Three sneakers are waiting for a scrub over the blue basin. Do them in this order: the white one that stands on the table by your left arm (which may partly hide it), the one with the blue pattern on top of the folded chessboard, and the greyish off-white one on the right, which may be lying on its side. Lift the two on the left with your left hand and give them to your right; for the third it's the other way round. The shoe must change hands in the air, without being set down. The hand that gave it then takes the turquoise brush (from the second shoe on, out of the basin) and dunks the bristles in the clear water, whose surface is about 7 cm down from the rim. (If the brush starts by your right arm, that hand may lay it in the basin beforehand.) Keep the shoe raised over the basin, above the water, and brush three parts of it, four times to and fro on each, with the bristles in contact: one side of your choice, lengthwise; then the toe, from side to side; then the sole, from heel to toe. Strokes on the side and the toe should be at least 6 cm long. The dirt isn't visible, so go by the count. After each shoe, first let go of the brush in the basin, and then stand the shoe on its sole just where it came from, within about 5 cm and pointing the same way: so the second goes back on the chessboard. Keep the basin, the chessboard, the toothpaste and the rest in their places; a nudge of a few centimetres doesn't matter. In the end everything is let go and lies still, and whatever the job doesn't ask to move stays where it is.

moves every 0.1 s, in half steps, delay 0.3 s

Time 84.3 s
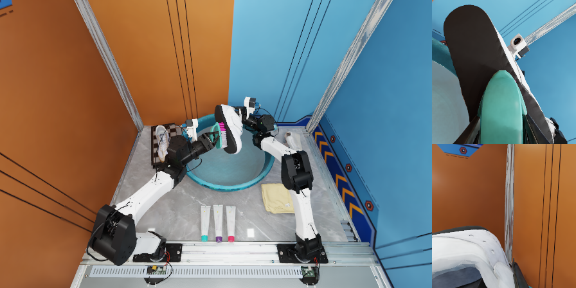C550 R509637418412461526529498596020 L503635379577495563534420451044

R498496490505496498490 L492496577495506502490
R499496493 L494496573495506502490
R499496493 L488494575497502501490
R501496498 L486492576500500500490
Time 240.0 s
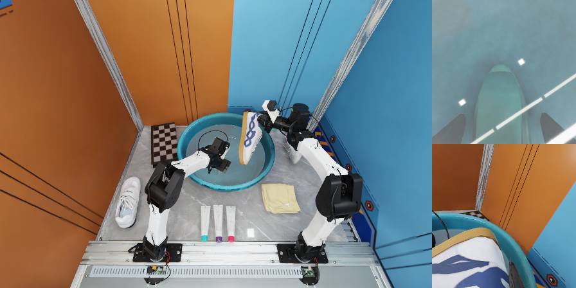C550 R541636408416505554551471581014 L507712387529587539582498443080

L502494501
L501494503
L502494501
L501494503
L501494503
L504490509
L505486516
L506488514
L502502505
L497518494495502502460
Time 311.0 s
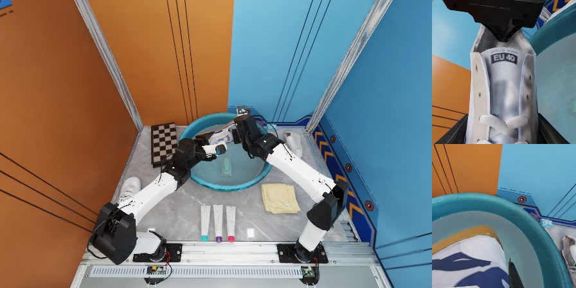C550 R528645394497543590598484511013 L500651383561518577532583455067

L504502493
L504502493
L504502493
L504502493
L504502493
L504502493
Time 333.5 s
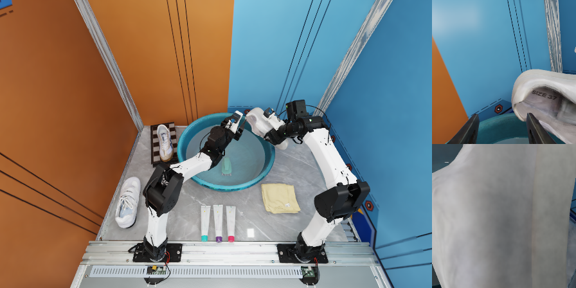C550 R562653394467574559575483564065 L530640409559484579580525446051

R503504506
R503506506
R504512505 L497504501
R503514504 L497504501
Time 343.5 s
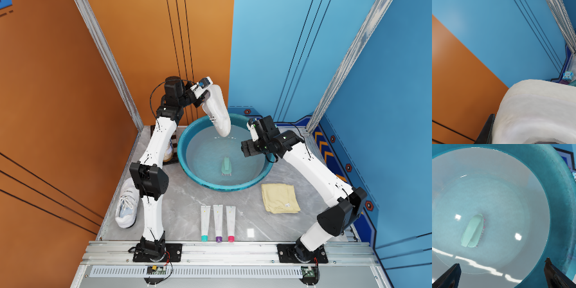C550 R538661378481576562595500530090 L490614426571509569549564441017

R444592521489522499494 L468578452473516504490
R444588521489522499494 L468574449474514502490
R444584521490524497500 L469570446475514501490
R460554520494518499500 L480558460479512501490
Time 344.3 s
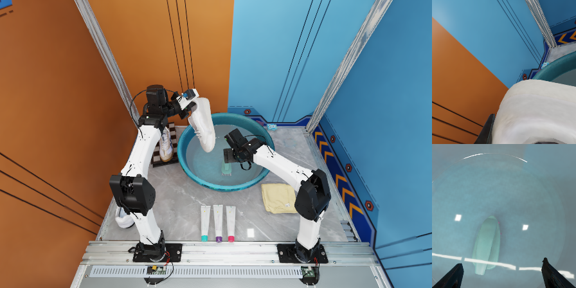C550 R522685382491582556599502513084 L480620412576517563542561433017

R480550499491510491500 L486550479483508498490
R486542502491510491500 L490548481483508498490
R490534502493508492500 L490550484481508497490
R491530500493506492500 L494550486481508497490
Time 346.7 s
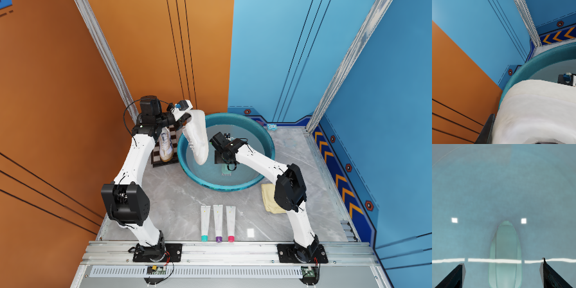C550 R513695385500585553600499501080 L476629403579522557540553425017

hold
L500496500
L499496502
L499496502
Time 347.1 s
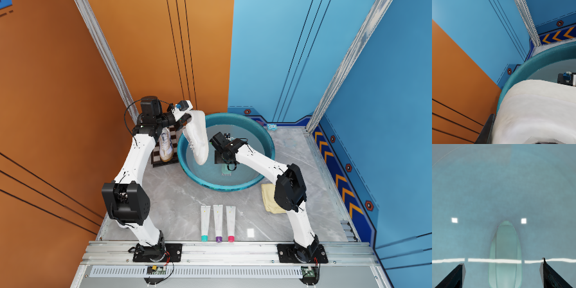C550 R513695385500585553600500501080 L476630403579522557540552425017

L500496500
L499496502
L499496502
hold
R502512501500502500500
R506528501500506500500
R506548501
R510564498
R507554499
R505546503
R502542505
R505548503500504500500
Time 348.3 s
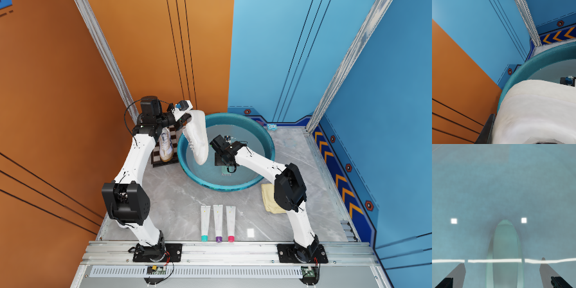C550 R513701384501586552600499499080 L475630403579522558540552425017

R506542501
R506538501
R507542499
R508546497
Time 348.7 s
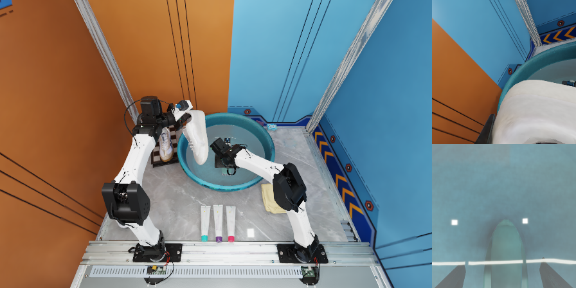C550 R513704385500585553600501499080 L475630403579522558540552425017

R509548496
R508546497
R509542496
R509538496
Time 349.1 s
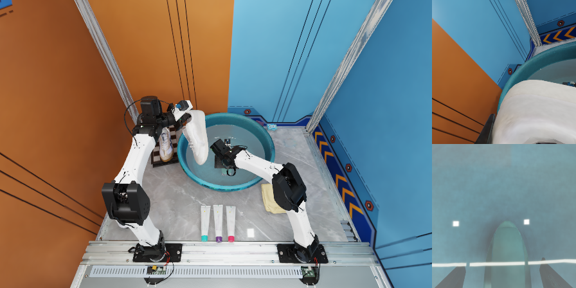C550 R512706385499584554600502499080 L475630403579522558540552425017

R511534497496502495500
R511532497496502495500
R512530495496502495476
R510524494496502495476
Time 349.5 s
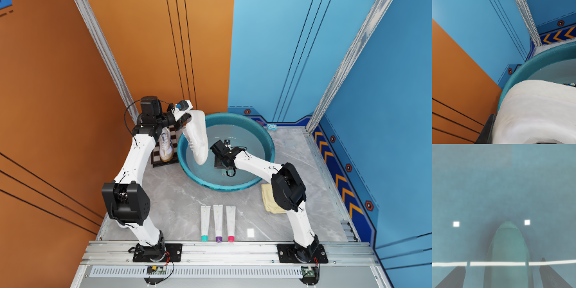C550 R512707385499584554600502499080 L475630403579522558540552425017

R506514497497502496481
R503504499499502497493
R503504499
R504504500
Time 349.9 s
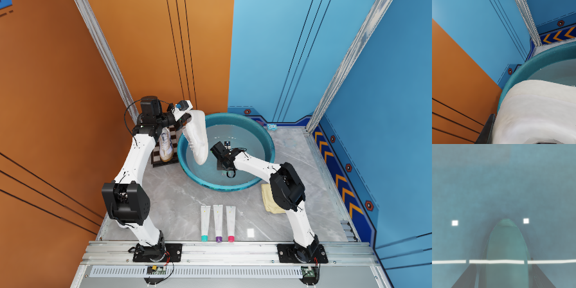C550 R513710385500585553600501498054 L475630403579522558540552425017

R504502500
R504502500
R503500499500500500495
R503500499500500500495
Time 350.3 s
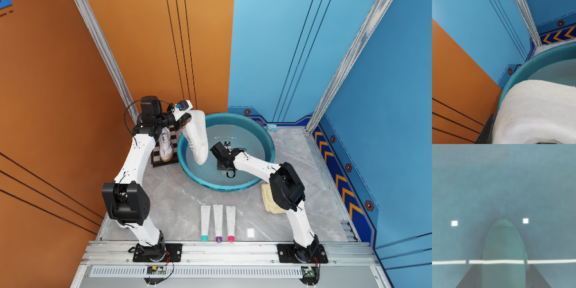C550 R513711385501585553600500498051 L475630403579522558540553425017

hold
hold
hold
hold
R501500498500500500494
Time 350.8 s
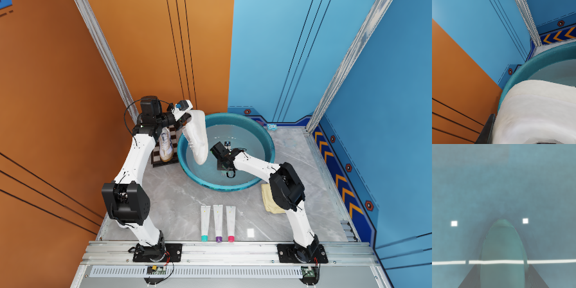C550 R513711385501585553600500498048 L475630403579522558540553425017

R501500498500500500494
R501500498500500500495
hold
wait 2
R501500498500500500490
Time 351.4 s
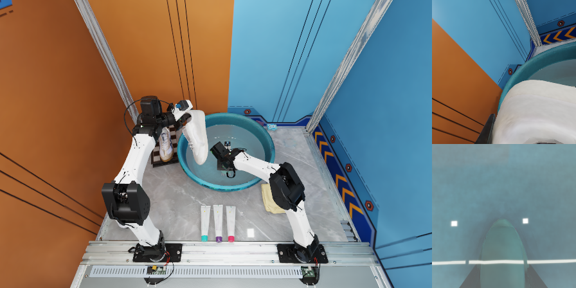C550 R513711385501585553600500498046 L475630403579522558540553425016

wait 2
R503500499498500499504
hold
R501500498498500499490
hold
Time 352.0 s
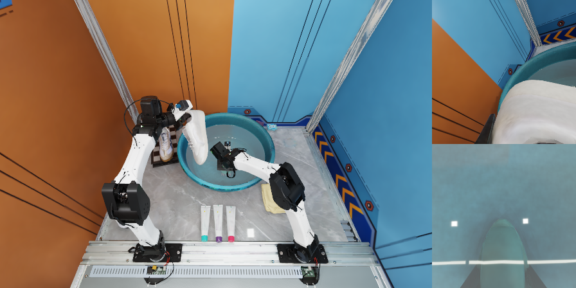C550 R513711385501585553600500498045 L475630403579522558540553425016

hold
hold
hold
hold
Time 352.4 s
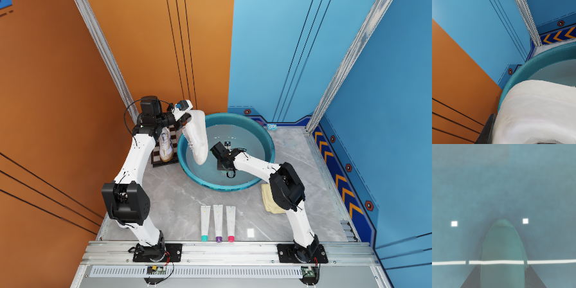C550 R513711385501585553600500498044 L475630403579522558540553425016

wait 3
R503470499500492500490
R503440499500484500490
R504412497502478501490
R502408501503480504490
R499384506507472508490
R496366512511466513490
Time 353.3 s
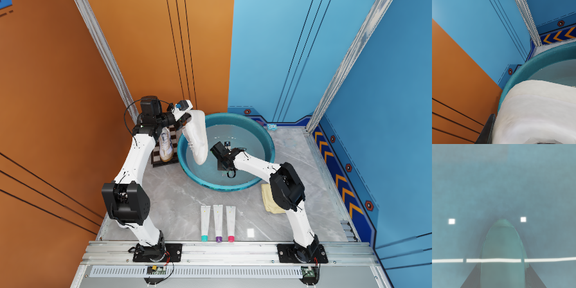C550 R515710383503587550600496502044 L475630403579522558540553425016

R494366511511462513490
R494368511511460513490
R493376510511458513490
R490436506511468510490
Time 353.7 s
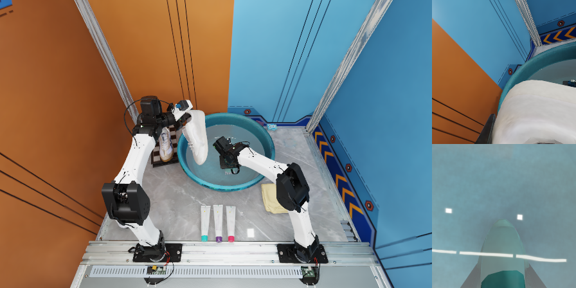C550 R517699383497588548599496514044 L475630403579522558540553425016

R488490505511478510490
R486532506511486510490
R481538510510490512490
R476520521514492516490
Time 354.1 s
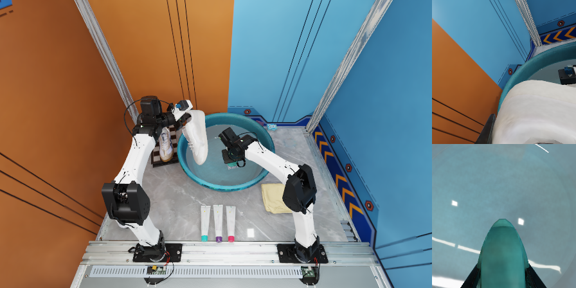C550 R518691383490588547596496527044 L475630403579522558540553425016

R471458530519494519490
R473416531519494519490
R483384525519494519490 L508502502
R492362520521494520490 L514504503
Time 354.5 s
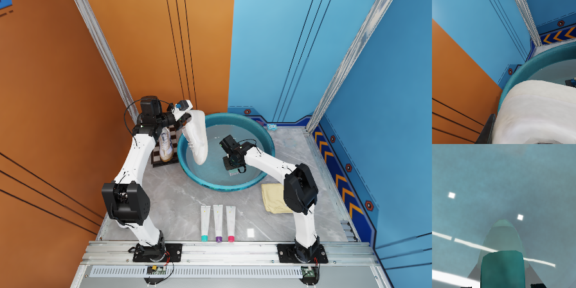C550 R519702380491589544596495529044 L475630403579522558540553425016

R503358511519494519490 L518506505
R505376507519494516490 L514504507
R512376504522492518490 L522508509503496499490
R519380498523490521490 L528510512503494499490
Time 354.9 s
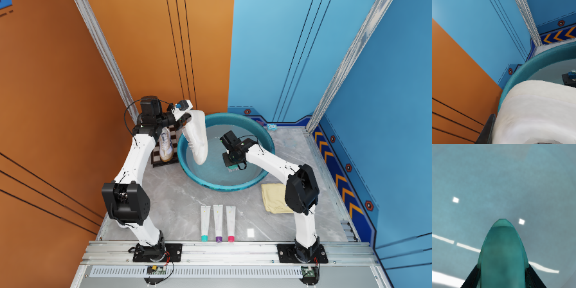C550 R519691382488588547595498530044 L476630403578522558540553425016

R526374493525488522490 L536512514504494497490
R522392496523490521490 L528518512499494497490
R522396493523488521490 L528526515499492497490
R521400490525486522490 L530528516499492497490
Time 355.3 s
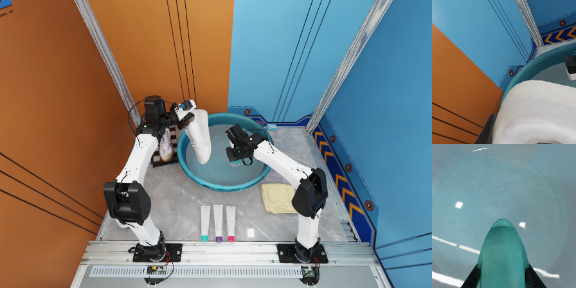C550 R523678381483584551595501531044 L480629404578521559540555427016

R521406490523486521490 L532530517499492497490
R523392490528484524490 L539532516502492496490
R522380489531484527490 L540532518504490497490
R514396489530484525490 L532528517504490497490
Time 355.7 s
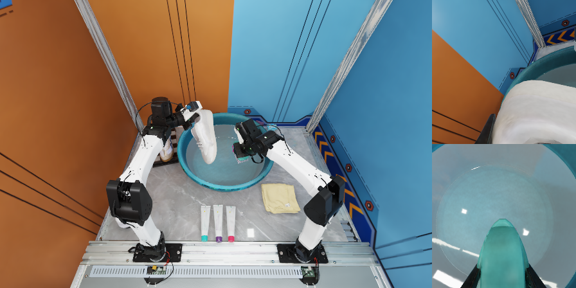C550 R529668379477580555594504534044 L486631405578520560541556428016

R510390489532482525490 L536528518505490496490
R506390488533480528490 L541528517506490497490
R502404492532482525490 L533524515506490497490
R498394486534480529490 L548526516507488495490
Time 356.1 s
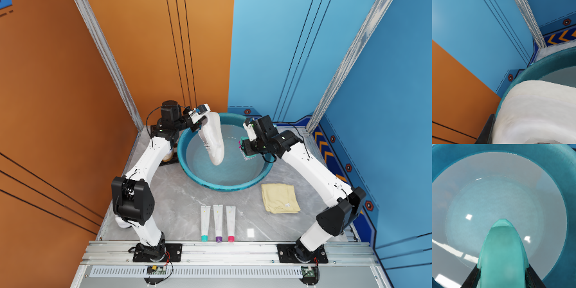C550 R535657376469574560592508538044 L493635407577519562542558430016

R492382480539476534490 L557526516508486493490
R485388481539476534490 L563520517508484493490
R481394485540476532490 L563516513506484492490
R476414494534480526490 L534506513505484491490
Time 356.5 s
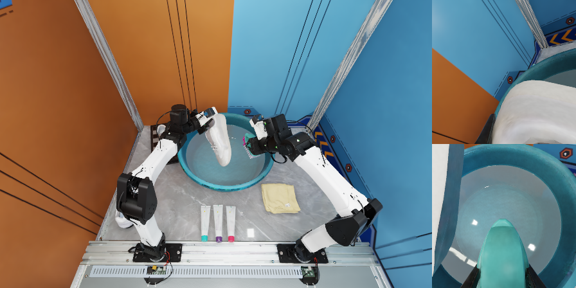C550 R537648373460567562589513543044 L501639408575517564544559433016

R465444507531482523490 L521494511503482490490
R461464514530486520490 L520490510503484490490
R460472516528486519490 L520492510501484489490
R466454514528488519490 L515492510503488490490
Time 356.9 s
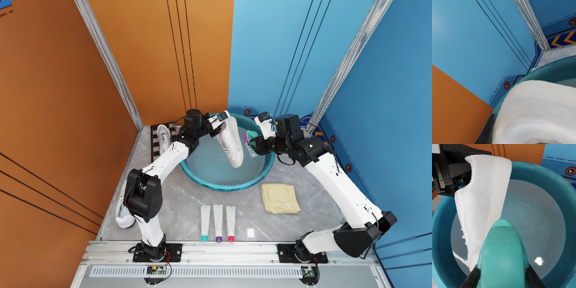C550 R537642370450558564585517550044 L512642408574515566546560434016

R467440512530490520490 L510488507502490492490
R469440513531490518490 L499480506506492492490
R469452511527490516490 L495476506506494492490
R472456510526492516490 L495476504506494492490
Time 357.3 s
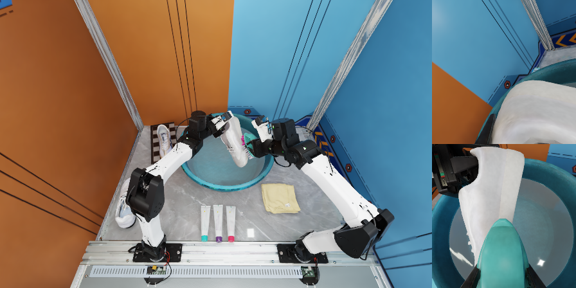C550 R535647372449557564584518551044 L514644409571516569550558435016

R472454510526492516490 L496476503506496492490
R472454510524492515490 L498478504505496494490
R475452509524494515490 L497484501505498496490
R477452506522494514490 L500488500
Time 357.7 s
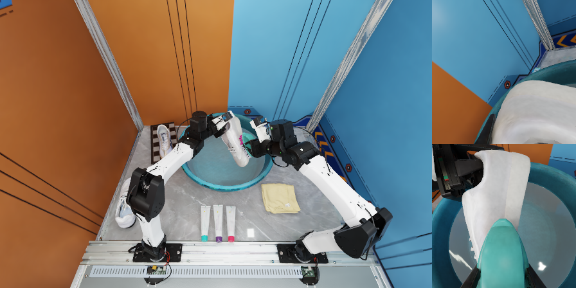C550 R533649373448556564583518552044 L514643409570515570552558437016

R479454505520494513490 L498490499
R480452503520492513490 L501494498
R480454503520492513490 L501496498
R480454503519492512490 L501496498
